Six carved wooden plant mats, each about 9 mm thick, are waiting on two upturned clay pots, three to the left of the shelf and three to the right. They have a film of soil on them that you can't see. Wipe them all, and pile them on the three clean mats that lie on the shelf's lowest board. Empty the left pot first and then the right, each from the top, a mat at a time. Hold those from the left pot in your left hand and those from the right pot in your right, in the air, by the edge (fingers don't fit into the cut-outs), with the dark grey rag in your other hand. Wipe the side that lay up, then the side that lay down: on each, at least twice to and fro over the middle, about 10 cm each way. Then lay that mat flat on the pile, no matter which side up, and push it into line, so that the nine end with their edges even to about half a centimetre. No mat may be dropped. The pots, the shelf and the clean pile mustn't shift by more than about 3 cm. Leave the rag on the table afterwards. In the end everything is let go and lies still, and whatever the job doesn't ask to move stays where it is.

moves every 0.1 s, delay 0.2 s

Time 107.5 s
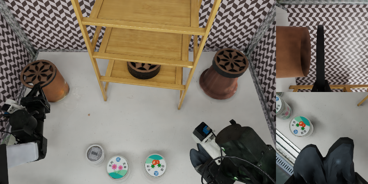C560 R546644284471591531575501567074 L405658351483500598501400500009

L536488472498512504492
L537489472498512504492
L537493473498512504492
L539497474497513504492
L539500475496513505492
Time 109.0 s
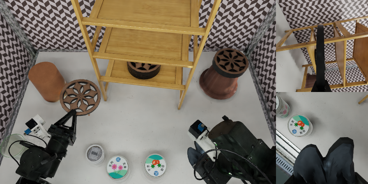C560 R545645286475593528575500566074 L450651322531500595517402494009

R491496510 L536495490505508504492
R491495510501500501490 L536491491507508503492
R490493510 L537487491508509501492
R490493510 L539484491509510500492
R491494510 L539481491509510498492
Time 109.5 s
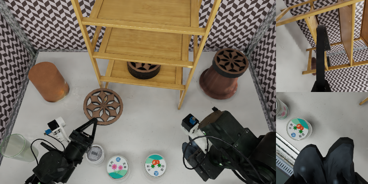C560 R541646289477594526575500567074 L467656317546506589527404492009

R491494510502500502490 L542478491510511497492
R491493510502500503490 L544473492511511496492
R491493510502500503490 L544467493512511494492
R492493509502500503490 L545465494512511493492
R492494508 L543467493511511493492
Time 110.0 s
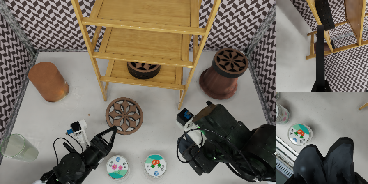C560 R538644293476593527575500567074 L485662313560509580534407485009

R493495507 L540470493510511494492
R494495506 L535471493509510494492
R495495505 L530473493508509494492
R495495505 L527475493507508494492
R496495505502500502490 L524477493506507494492
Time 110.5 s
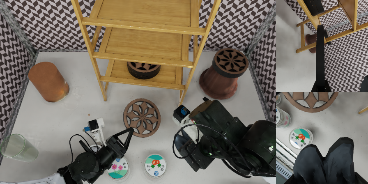C560 R536644294475593527574500567074 L496661312567506574533408477009

R496496505 L521478494505506494492
R496496504 L519478495505506494492
R496496504 L518478495505506494492
R497496505 L518479495505506494492
R497496505 L518479494504506495492
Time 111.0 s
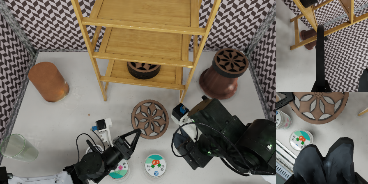C560 R535643295475593528574500567074 L501660311571504571532409473009

R497496504 L516479495504505495492
R498496503 L513479495504504494492
R498496503 L511482496503504495492
R499496503 L509483496503503495492
R499497503 L509482497503503495492
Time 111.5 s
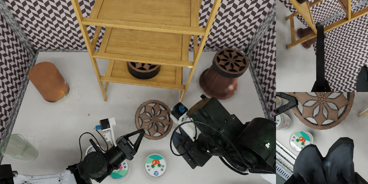C560 R535643296475593528574500567074 L503660310573503569531409471009

R499498502 L508481497503503495492
L507483497503502495492
L504488498502502496492
L502493498
L500496500
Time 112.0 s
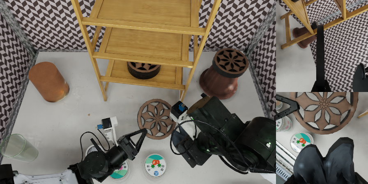C560 R534642296474592529575500567074 L505656309574499567527409469009

L500498500
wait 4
R494512506
R487524513500499501490
R485530516
R483536518
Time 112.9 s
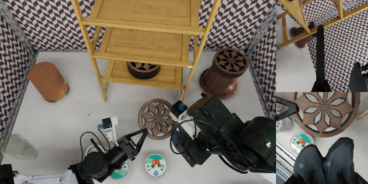C560 R533644298473592530574500567074 L506655309575498567526409468009

R480534521500499502490
R483527517
R484526516
R485524514
R487525513
